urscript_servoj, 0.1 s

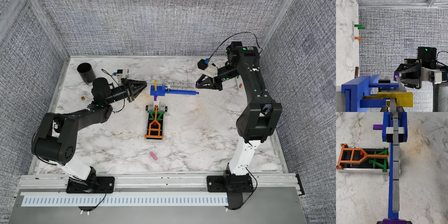R joints 2 112 112 -86 -50 -85, 370 -165 239, 2 77 -64, 100 -3 0, 20. L joints -14 95 45 49 50 -88, 380 71 224, 42 -91 -1, -1 -2 100, 8. Camera -144 -15 923, 48 -2 -87, -1 -100 2
servoj([0.0266, 1.9486, 1.9487, -1.5097, -0.8790, -1.4892]) # right
rq_move(201) # right
servoj([-0.2493, 1.6605, 0.7806, 0.8536, 0.8739, -1.5389]) # left
rq_move(232) # left

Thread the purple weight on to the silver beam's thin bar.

servoj([0.0318, 1.9440, 1.9449, -1.4881, -0.8789, -1.4633]) # right
rq_move(255) # right
rq_move(233) # left
